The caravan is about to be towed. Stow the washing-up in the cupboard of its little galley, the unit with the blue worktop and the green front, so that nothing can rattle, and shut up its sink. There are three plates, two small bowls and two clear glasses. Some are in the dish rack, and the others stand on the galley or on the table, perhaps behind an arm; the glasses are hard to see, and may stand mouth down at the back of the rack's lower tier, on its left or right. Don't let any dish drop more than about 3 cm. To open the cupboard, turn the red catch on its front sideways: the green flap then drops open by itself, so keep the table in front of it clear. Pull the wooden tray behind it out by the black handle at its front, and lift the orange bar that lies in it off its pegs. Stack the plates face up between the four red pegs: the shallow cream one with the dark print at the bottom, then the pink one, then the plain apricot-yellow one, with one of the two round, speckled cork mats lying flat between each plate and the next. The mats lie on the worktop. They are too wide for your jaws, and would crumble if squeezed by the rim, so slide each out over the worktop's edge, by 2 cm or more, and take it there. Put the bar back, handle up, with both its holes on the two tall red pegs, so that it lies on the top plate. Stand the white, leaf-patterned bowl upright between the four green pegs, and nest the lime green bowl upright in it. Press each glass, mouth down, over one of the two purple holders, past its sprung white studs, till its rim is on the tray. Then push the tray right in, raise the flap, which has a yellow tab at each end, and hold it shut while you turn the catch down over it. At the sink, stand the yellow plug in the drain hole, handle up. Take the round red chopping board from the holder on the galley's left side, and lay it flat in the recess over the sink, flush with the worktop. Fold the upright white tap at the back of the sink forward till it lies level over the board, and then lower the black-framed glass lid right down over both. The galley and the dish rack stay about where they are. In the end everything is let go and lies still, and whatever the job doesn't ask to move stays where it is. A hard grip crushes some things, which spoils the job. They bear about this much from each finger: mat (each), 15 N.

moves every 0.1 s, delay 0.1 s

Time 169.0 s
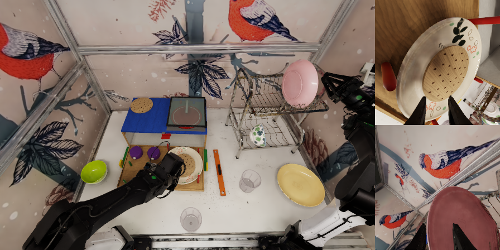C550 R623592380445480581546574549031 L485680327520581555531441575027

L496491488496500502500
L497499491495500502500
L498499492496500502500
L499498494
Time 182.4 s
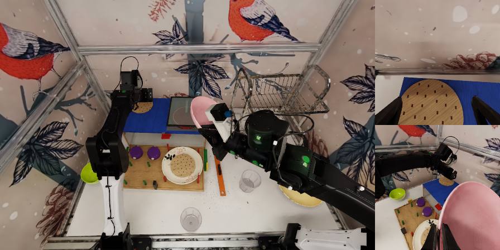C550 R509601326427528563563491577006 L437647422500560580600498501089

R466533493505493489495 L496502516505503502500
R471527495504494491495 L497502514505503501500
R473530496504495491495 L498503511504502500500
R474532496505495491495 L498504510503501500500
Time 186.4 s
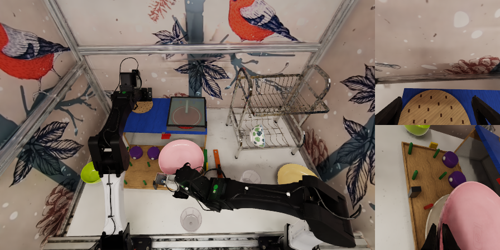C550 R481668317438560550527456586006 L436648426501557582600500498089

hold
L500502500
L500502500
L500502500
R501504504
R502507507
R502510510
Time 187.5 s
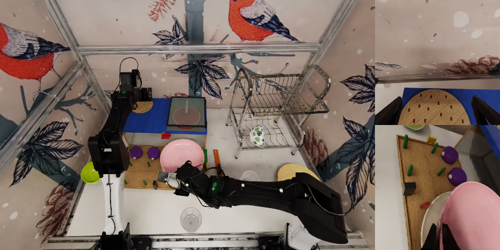C550 R482672321439561551527456586006 L436648426501557582600500498089

R498513501
R499514501
R499514501
R498512501
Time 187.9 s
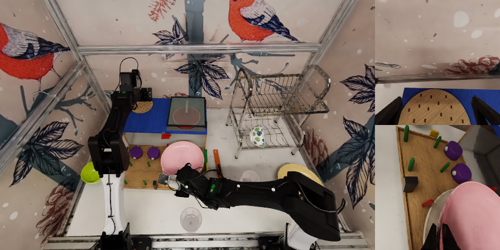C550 R482678321439561550526456586006 L436648426501557582600500498089

R497509502
R497506502
R498505502
R499506501
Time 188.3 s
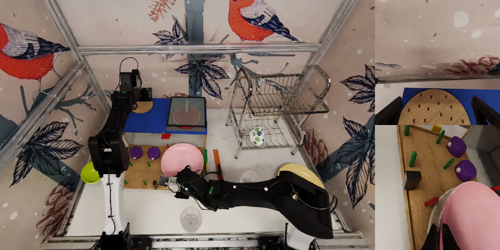C550 R482681321439561550527456586006 L436648426501557582600500498089

R499507501
R499507501
R499504501
hold
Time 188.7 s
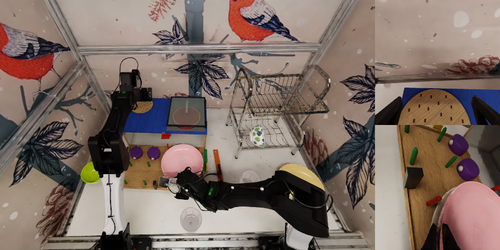C550 R482684321439560551527456585006 L436648426501557582600500498089

hold
hold
R500501501500500500519
R501501500500500500519
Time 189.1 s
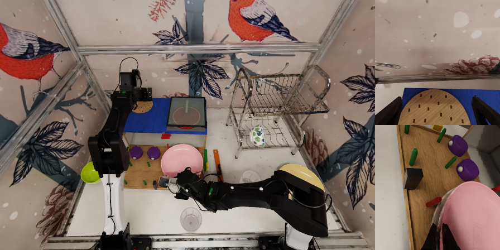C550 R482684321438560551527455585007 L436648426501557582600500498089

R501501500500500500514
R502503499
R503504499
R502504499
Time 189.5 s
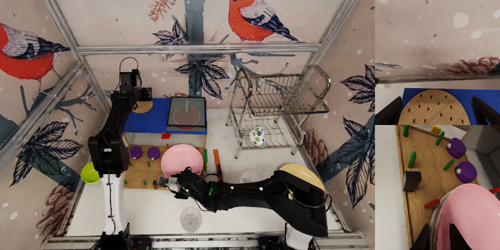C550 R481683322437559551528455585023 L436648426501557582600500498089

R501494494
R500484489
R500474488
R498461488
R495448490501500503500
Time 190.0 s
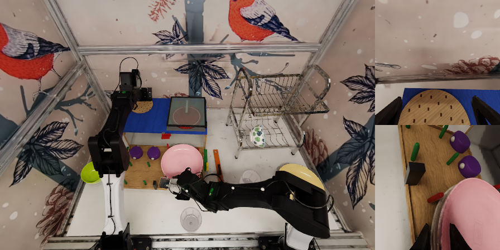C550 R483684320440562550525455586023 L436648426501557582600500498089

R495443493501501504500
R511451494498502502505
R527460493495503499505
R531470493494503497500
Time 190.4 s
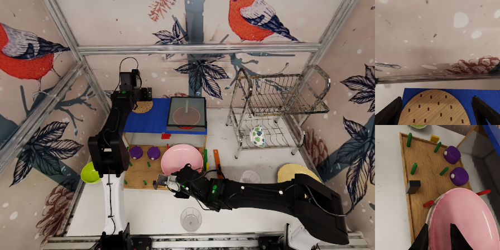C550 R483671318439561551526455585026 L436648426501557582600500498089

R537481493493503496500
R543493494492503494500
R550500493491503493500
R537500492492502495500
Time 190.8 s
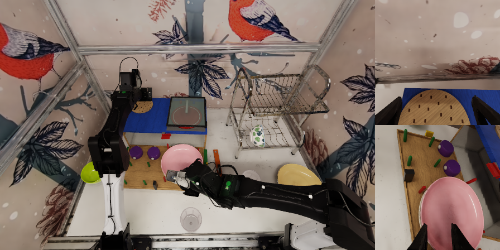C550 R496665318444566550527457586027 L436648426501557582600500498089

R536499491492502495500
R538500490492502495500
R547501489491502494500
R536499491493502495500
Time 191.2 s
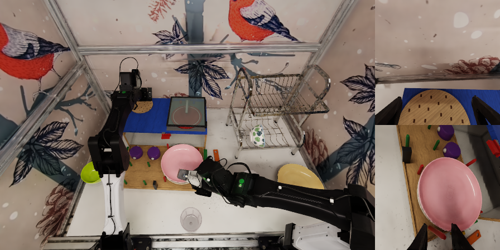C550 R506666317448571548527461588027 L436648426501557582600500498089

R535500489493502495500
R538504488493501493500
R548506486492502492500
R537502489494502494500
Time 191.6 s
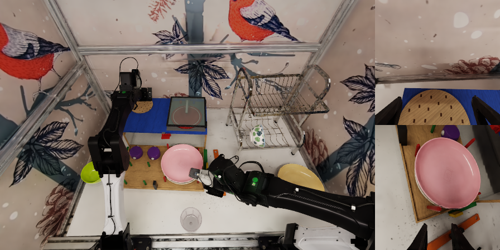C550 R517666317454576546529464589027 L436648426501557582600500498089

R536502487494501493500
R539505486493501492500
R548508485492502491500
R538505487494501493500
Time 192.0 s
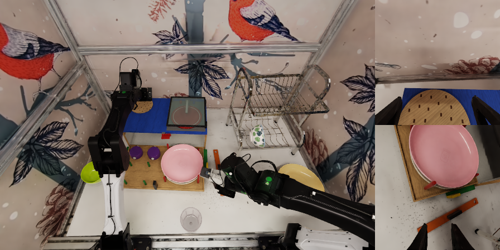C550 R528666316460580545531466589027 L436648426501557582600500498089

R537506485494500492500
R539507484493501491500
R548509483492502490500
R537506484493501492500
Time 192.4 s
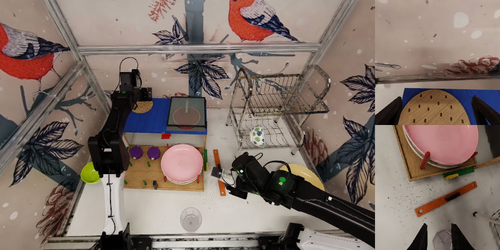C550 R540667314467584543533467589027 L436648426501557582600500498089

R537507482493501492500
R539509481493501491500
R547510480492503489500
R536507483494501491500
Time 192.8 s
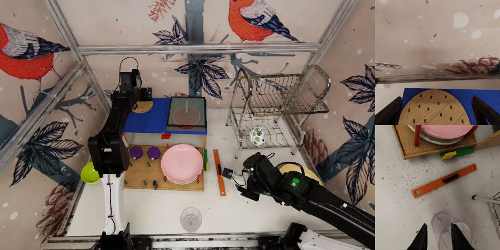C550 R551668312474587542535468588027 L436648426501557582600500498089

R536508481493501491500
R540510480493502490500
R548510479493504489500
R535508481494501491500
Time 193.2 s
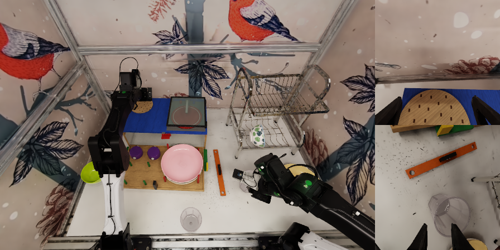C550 R563669310482590541538468587027 L436648426501557582600500498089

R535509480493501490500
R539512480492502489500
R547514478492505487500
R536511480493502490500
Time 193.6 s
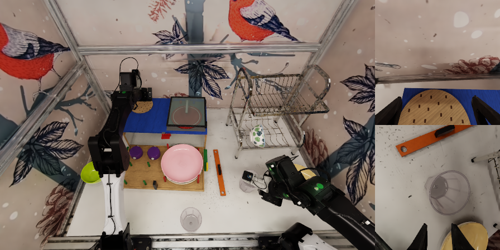C550 R574671308491592539541468585027 L436648426501557582600500498089

R534512479494502490500
R537513480495503490500
R544516478495506489500
R532512481495503491500
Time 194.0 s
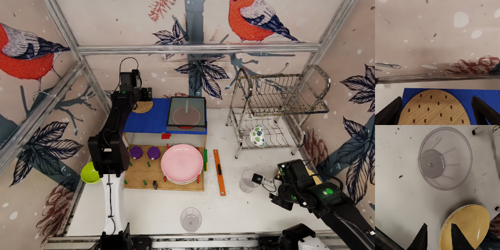C550 R587674305503592538546465581027 L436648426501557582600500498089

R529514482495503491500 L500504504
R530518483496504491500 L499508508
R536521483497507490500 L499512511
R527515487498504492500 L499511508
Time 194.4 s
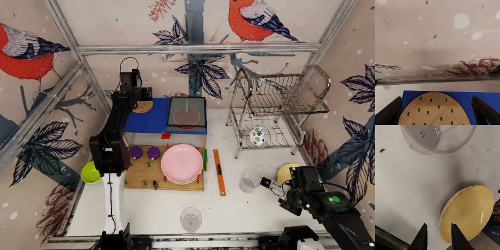C550 R596678302513592537550462578027 L436649428501556583600500498089

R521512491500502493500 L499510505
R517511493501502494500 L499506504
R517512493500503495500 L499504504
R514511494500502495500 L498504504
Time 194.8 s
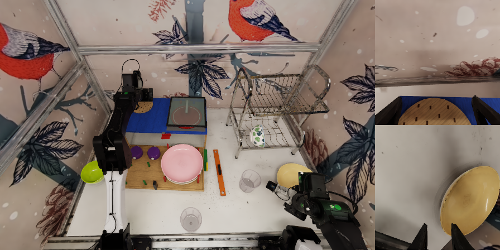C550 R604683299521591537553458574027 L436652431501556583600500498089

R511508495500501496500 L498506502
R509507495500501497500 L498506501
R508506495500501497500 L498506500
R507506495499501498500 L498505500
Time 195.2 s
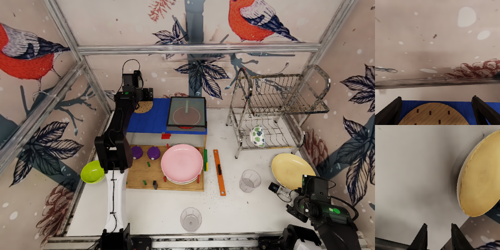C550 R608686299526589537554455571027 L436653432501556583600500498089

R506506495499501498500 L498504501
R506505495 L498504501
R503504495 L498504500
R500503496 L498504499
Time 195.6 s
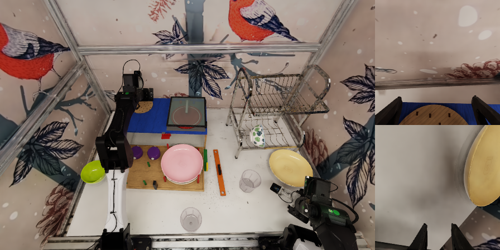C550 R611687298529588537555453569027 L436653433501556583600500498089

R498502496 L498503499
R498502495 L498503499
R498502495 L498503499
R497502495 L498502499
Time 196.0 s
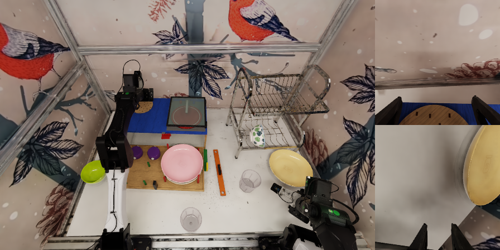C550 R611687298529588537554452569027 L436654433501556583600500498089

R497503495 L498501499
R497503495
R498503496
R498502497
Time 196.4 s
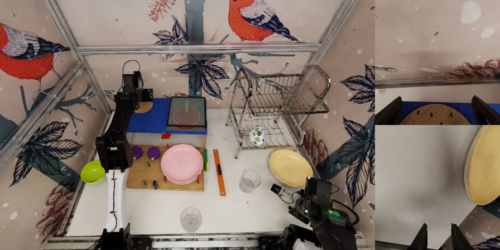C550 R611687298529588537554453570027 L435654432501557582600500499089

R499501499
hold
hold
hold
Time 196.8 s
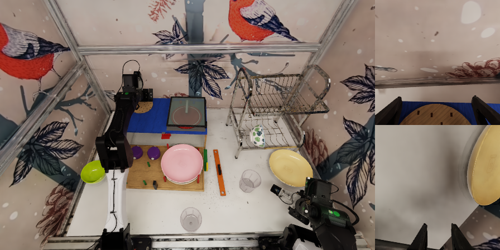C550 R611688297529589536554454570027 L435654432501557582600500498089

L501505500
L501510500499500500500
L501510500
L501507501500500500500
L501505502
L501506502500500500500
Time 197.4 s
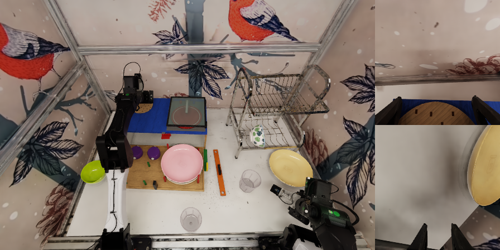C550 R611688297529589536554454570027 L435658432501559581600500498089

L501507502
L501506502
L501509502
L501510502
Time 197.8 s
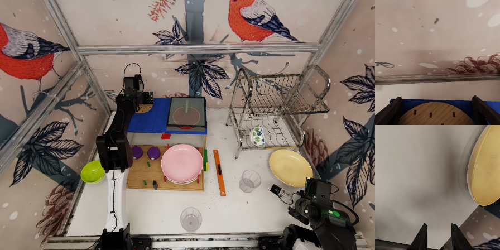C550 R611688297529589536554454570027 L435660432501559581600500498089

L501508500
L501508498
L500508496497500500500
L501508496496500500500
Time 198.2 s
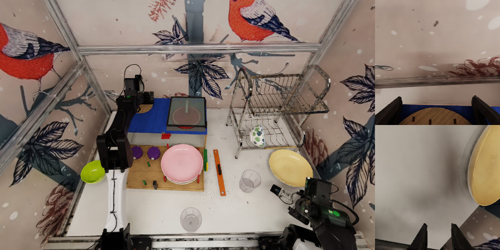C550 R611688297528589536554454570027 L436660433502557582600500498089

L501508496496500500500
L500507496496500500500
L501507496496500500500
L500507496497500500500
L500507497
L500507497
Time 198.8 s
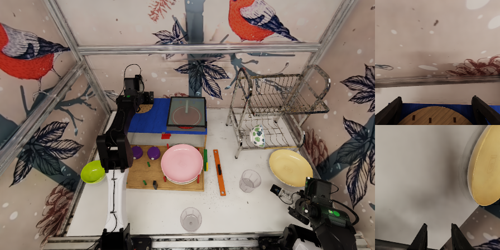C550 R611688297529589536554454570027 L436660433502557582600500498089

L500507497
L500507497
L500507497
L501507497
L500507497
L500507497
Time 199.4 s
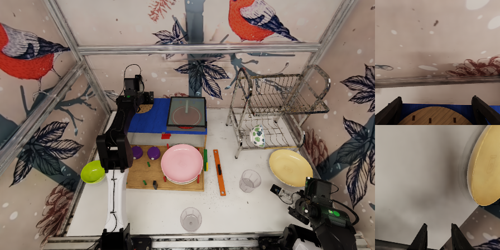C550 R611688297529589536554454570027 L436660433502557582600500498089

L500507497497500500500
L500509492494500500500
L500511486491500500500
L500511480488500500500
L500510475486500500500
